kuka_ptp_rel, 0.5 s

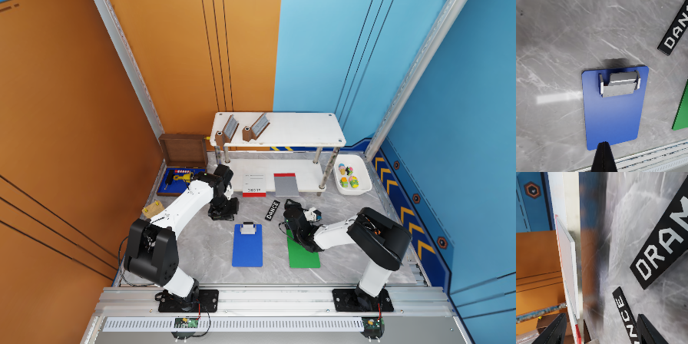R joints 48 101 36 34 37 110, 348 -74 59, 90 9 -43, -42 -6 -90, 60. L joints -20 88 70 -65 15 -21, 258 164 123, 2 -28 -96, -1 -96 28, 0. Camera -143 75 863, 65 -1 -76, -1 -100 1

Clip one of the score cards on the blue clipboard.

R: PTP_REL {A1 -0.18, A2 -0.07, A3 0.14, A4 -0.02, A5 -0.41, A6 -0.17}
L: PTP_REL {A1 -0.07, A2 0.31, A3 0.20, A4 -0.05, A5 0.06, A6 0.06}
